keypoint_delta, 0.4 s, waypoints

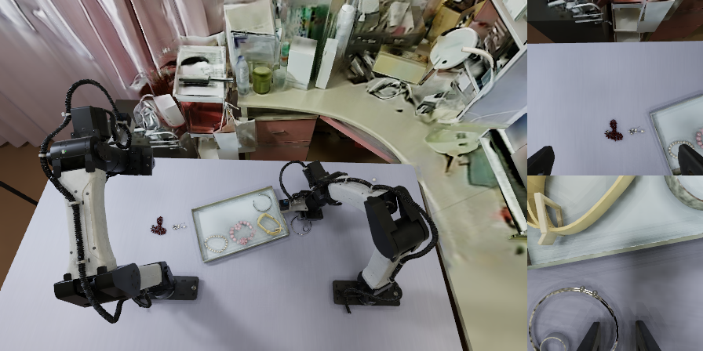R 138 951 359, -36 93 -6, -14 1 99, 28. L -338 654 392, -1 88 47, 100 2 -2, 94. Camera 967, 1 88 48, 100 -1 0

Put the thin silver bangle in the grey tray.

R500501500496499527504499472 L500500500505500500496499500
